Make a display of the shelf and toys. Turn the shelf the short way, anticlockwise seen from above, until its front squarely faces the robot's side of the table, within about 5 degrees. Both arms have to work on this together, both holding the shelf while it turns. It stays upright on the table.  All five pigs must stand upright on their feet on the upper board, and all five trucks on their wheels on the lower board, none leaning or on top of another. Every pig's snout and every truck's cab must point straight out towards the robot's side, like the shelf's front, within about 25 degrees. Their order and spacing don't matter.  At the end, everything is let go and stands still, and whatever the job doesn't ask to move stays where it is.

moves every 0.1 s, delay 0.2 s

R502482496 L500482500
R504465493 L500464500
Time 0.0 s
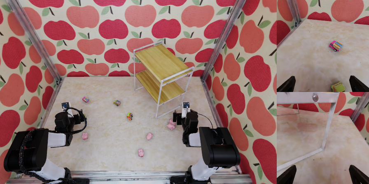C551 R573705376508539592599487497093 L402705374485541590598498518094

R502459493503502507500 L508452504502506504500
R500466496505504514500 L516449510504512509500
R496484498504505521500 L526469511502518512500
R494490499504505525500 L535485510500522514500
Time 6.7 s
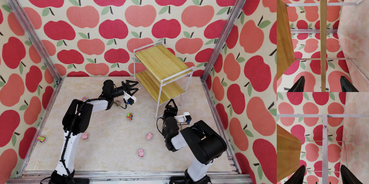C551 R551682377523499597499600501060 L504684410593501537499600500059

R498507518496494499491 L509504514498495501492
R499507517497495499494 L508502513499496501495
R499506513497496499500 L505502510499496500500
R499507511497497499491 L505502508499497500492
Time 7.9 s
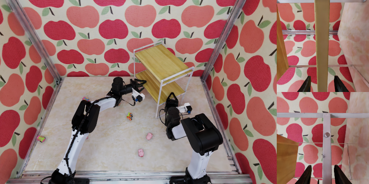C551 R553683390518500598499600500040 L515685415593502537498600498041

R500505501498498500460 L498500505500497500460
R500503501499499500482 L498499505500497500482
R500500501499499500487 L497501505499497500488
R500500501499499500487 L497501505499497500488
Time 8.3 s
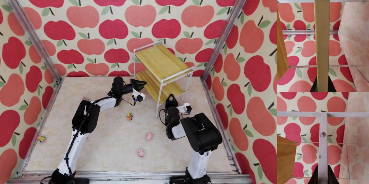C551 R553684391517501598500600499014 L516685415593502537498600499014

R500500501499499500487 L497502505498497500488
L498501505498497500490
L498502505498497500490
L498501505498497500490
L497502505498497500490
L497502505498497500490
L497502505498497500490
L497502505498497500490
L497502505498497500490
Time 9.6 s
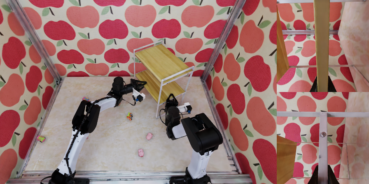C551 R554684391517502599500600499014 L516685415593502538498600499014

L497502504499497500490
L497502504
L497502504
L497502504
L497502504
L497502504
L497502504
L498502503
L498502503
L498502503
L498502503
L498502503
L498502503
L498502503
L499502502
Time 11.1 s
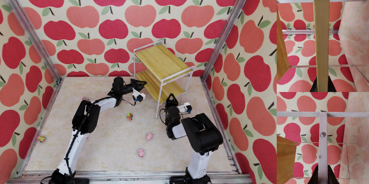C551 R554684391517502599499600498014 L516685415592502538499600499014

L499502501
L499502501
L499502502
L500502501
L500502501
L499502502
L499502502
R503501501500497500490 L499502500498496500490
R505501503500494500490 L499502497498493500490
R507501505500490500490 L498502495498490501490
R508500506501488500490 L497501493498488501490
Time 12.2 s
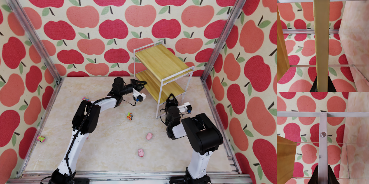C551 R554684392515502599500600498014 L516685415591501541499600500014

R509500506501487500490 L498501491498488501490
R509500507501486500490 L499501490498487501490
R509500508501484500490 L499501489498486501490
R509500510501483500490 L500501488498486501490
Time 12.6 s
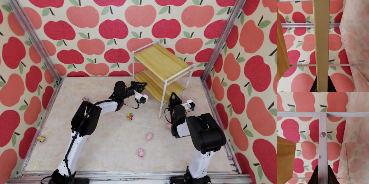C551 R557684394502502600500600498014 L516685413585501553499600500014

R509500513501482500490 L499501488498485501490
R508500515501481500490 L499501488498484501490
R507500517501480501490 L499501488498483501490
R508500517501480501490 L500502487498483501490
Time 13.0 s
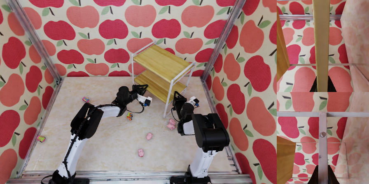C551 R561684396487503599500600497014 L517685409576501565499600500014

R508500517501480501490 L501501487498483501490
R508500517501480501490 L502502486498483502490
R508501517501480501490 L503501486498483502490
R507500517501481502490 L503501487498483502490
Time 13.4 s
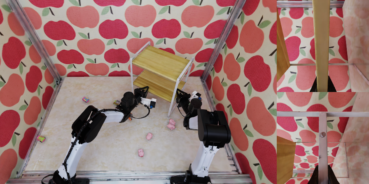C551 R563684402465503594501600497014 L518685405559501581499600500014

R507501517501481502490 L503501487498484502490
R507500517501482502490 L504501488498484502490
R508500517500483502490 L505501489498485502490
R510501517500484502490 L508501490498486502490
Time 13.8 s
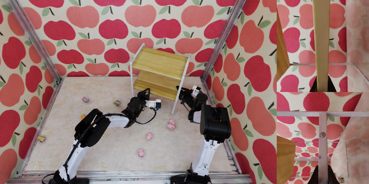C551 R564684408446502584501600498014 L519685401540501591499600499014

R511501517500486502490 L510501492499487502490
R512501516500488501490 L511501493499489502490
R512501512500493501490 L509501495499493502490
R512501510499495501490 L508501496499494502490
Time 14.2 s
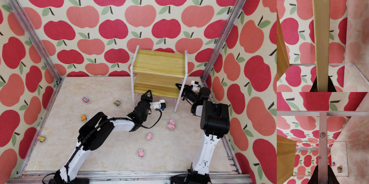C551 R564684412430502572501600498014 L521685398524502597499600499014

R512501511499496502490 L509501497500495502490
R513501512500496502490 L509501498500495502490
R512501512500495502490 L509501497500494502490
R512501512500495502490 L509501497499494502490
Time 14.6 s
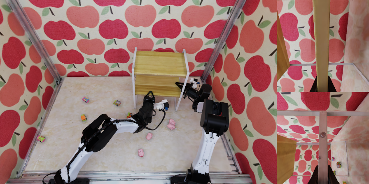C551 R564684415424502565501600498014 L522685397515502599499600499014

R512501510 L508500498499496502490
R512501507 L506500499
R512501505499503501490 L505500500
R513501506499504501490 L505500500
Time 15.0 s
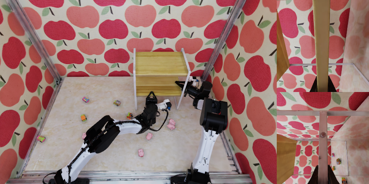C551 R563684416420501559501600499014 L523685396509502600499600498014

R513501506499504501490 L505500501
R513501506499504501490 L505500500
R513501506499504501490 L505501501
R513501506499504502490 L504501501
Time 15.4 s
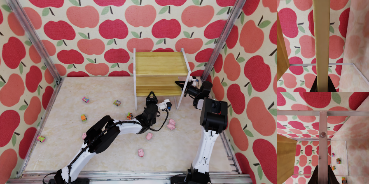C551 R563684416419501559501600499014 L523685396509502600499600498014

R513501506499504502490 L505501500
R513501506499504501490 L505501500
R513501506499504501490 L505501500
R513501506499504501490 L505501500
R513501506499504502490 L505501501
R513501506499504502490 L504501500
R513501506499504501490 L504501500
R513501506499504501490 L504501500
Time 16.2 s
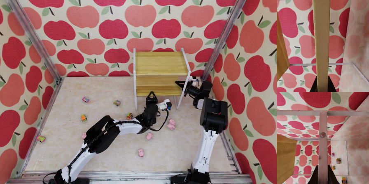C551 R563684416419502559501600498014 L523685396508502600499600498014

R513501506499504501540 L504501500500502502540
R513502506499504502540 L504501500500502502540
R512501505500504501540 L506499500501503501540
R507501505502503500537 L510494500502506499537
R502502504503502500531 L512491500502507498531
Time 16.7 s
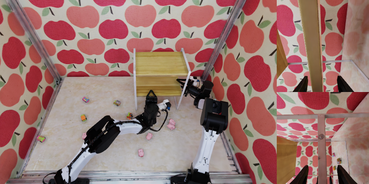C551 R566684417420502560499600496054 L522687396504504600496600496054

R501501504503502499514 L513490500503507497514
R501501504503502499500 L513489500503508497500
R501501504504502499500 L513488500503508496500
R501501503504502499500 L514488500503508496500
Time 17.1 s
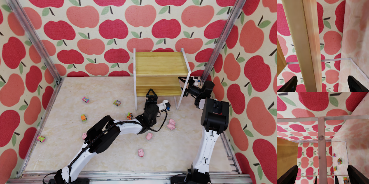C551 R566684417420502561498600494087 L521688396503505600494600495087

R501501503504502499500 L514488500503508496500
R501501503504502499500 L514487500503508496500
R504501500504502499500 L513487495503508496500
R508500497504501499500 L513486491503508496500
R512499493504501499500 L512484485503508496500
R516498490504502498500 L512483479504508496500
R518497485504501498500 L511475474505508494500
R518495481505500498500 L510464471506508492500
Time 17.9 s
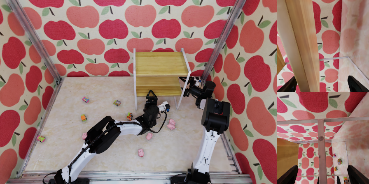C551 R570684416422502562498600493087 L521693393502508600490599492087

R521490474506501496500 L508460465504509490500
R524484467507501493500 L507460461502511488500
R517482473508501492500 L507460470502510487500
R510480469507503487500 L505462478498512484500
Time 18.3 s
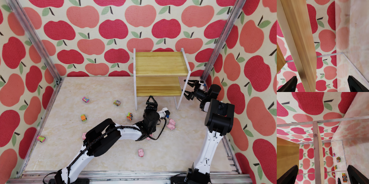C551 R578686410423504564497599490087 L520693383504510599488599491088

R503485464505504482500 L501467483492513482500
R499491467503504484500 L502473485491514484500
R502491467503507481500 L503475484489516483500
R503498464500509479500 L503480483486518483500
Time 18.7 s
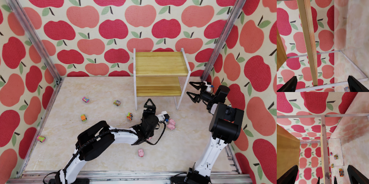C551 R581680402425509566506600493087 L517690377507514599493599486088

R501504468498508483500 L503485485487517485500
R501499466499508481500 L502484486486518484500
R502500464499509479500 L501484485484518483500
R501504468498508482500 L503486485486517484500
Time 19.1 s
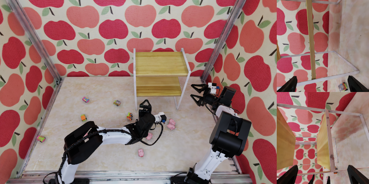C551 R582674391433521571524597494087 L514688373516526595501596473088

R502499466498509481500 L503484484485518483500
R503499465498509480500 L502485482483519482500
R503502469498508483500 L503487482485517484500
R501499467498508481500 L501485483484517483500
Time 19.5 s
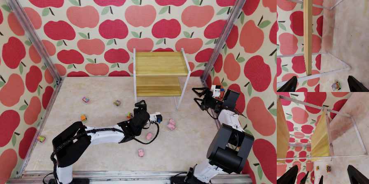C551 R582671381443531576537592490087 L510688371525537590506592461088

R499501466497509480500 L502487481483519483500
R498504470497508483500 L502488483485518484500
R493502470497509482500 L500488484485518484500
R488503471497509480500 L501488483484519482500
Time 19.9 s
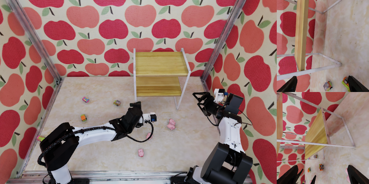C551 R581667370455541580551585485087 L505689368534548581510584446088

R488506476496508483500 L503488484486518484500
R482504479497509482500 L502488486485518483500
R479507483497511481500 L503488486484520482500
R482511487496510484500 L505487485486518483500
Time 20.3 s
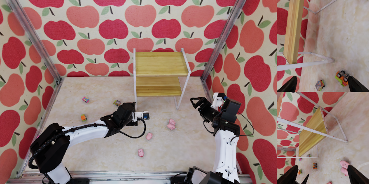C551 R576664360468548582563575481087 L499691367542556571512574434088

R483508490497513483500 L503487487485519482500
R484509495498517482500 L505487486484520481500
R485509497498515485500 L508485486487519482500
R489511497500518483496 L506485490486519482500
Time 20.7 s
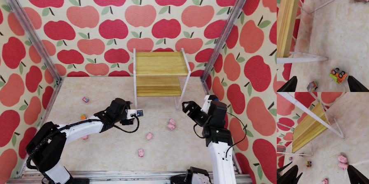C551 R565665354480555581575562477087 L494694368551563559513562422088

R493513499501522481500 L508485491485521481500
R492512500502518483500 L511484492488520482500
R497519501503520483500 L509487494487520482500
R504526502504523481500 L509490493486522482500
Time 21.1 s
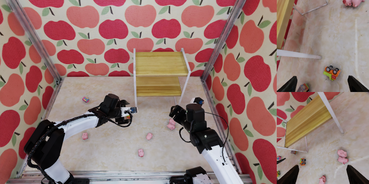C551 R550668350492560580584547474084 L489696370562566543514545412088

R501524502504519484500 L511488492488521483500
R505524504506518484500 L508488494487521482500
R512525506508519483500 L506488492486521481500
R510522506508516486500 L508486491488520481500
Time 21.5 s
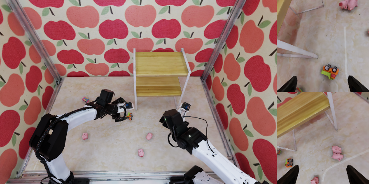C551 R548679348513562577588529462084 L486700372569566529510531405088

R507526506508515485500 L505489491487520481500
R508526507510515485500 L505489490486521480500
R506522506509513487500 L507486491488519480500
R507522505509512487500 L504487489487518480500
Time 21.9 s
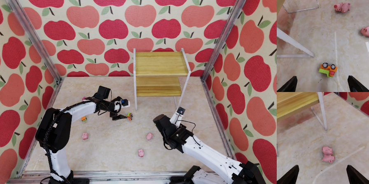C551 R550688348530560574587515453084 L484703374575564515504518402088

R506516505510511488500 L505486486487517480500
R506518504510510488500 L506485488488516480500
R506516502509509489500 L506484488490514481500
R506511502509507492500 L507485487493511482500
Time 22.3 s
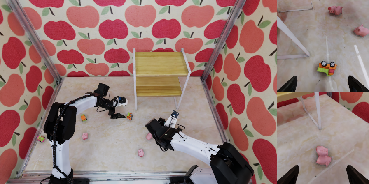C551 R550698349544555571585502447084 L482706375580560500496505400088

R505507502509505495500 L508485488495509483500
R505505502509504497500 L509486490497508484500
R505506501508503497500 L509486492498507484500
R504507500507503496500 L509486495498506484500
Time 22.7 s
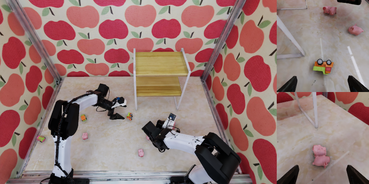C551 R550703350550551570582498443084 L481709374582557491491498400088

R504507500507503496500 L509484496499505484500
R504507500507502496500 L508485496499505484500
R505504500507502497500 L509482496499505484500
R504502500506502497500 L509480497500505484500
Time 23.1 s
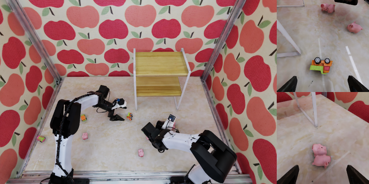C551 R550706350551550570581498442084 L481713373582557489489496401088

R504499500506502496500 L509479497500504484500
R504499500506502496500 L510477497500504484500
R504498500506502496500 L510476497500504484500
R504497500506502496500 L509476497500504484500
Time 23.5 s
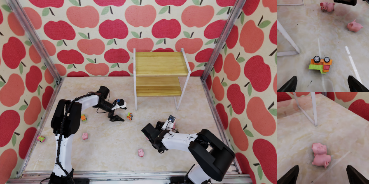C551 R551707350551550570581499442084 L481714373582556488488496401088

R504497500506502496500 L509477497500504485500
R504497500506501496500 L509477497500504485500
R504497500505501496500 L509477497500504485500
R504497499505501496500 L509477497500504485500
R505498499505502496500 L509477497500504485500
R505498499505502496500 L509477497500504485500
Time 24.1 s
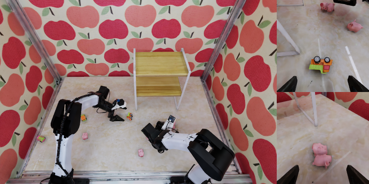C551 R550707350551550570581500442084 L481714373582556488488496401088

R505498499505501496500 L509479497499503487500
R505498499505501496500 L508483496499503489500
R505498499505501496500 L507485496499502490500
R505498499505502496500 L507485497499502491500
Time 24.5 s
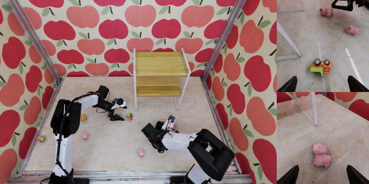C551 R550707350551550570581500442084 L482712373584552487487497401088

R505497499505502496500 L507486497499502491500
R504498499504501496500 L507486496498502491500
R504498499504501496500 L507486496498502491500
R503498499503501496500 L506486496498502491500
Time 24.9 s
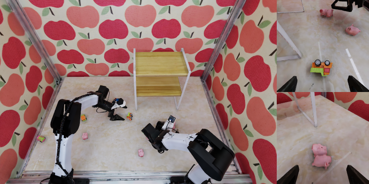C551 R551707350551549571581500441084 L482711373585552488487498401088

R503498499503501496500 L506487496498502491500
R503499499503501496500 L506487496498502491500
R503498499503501496500 L506487496498502491500
R504499499503501496500 L506487496498502492500
R503498499503501497500 L506487496499502492500
R503498499503501497500 L506488497499502492500
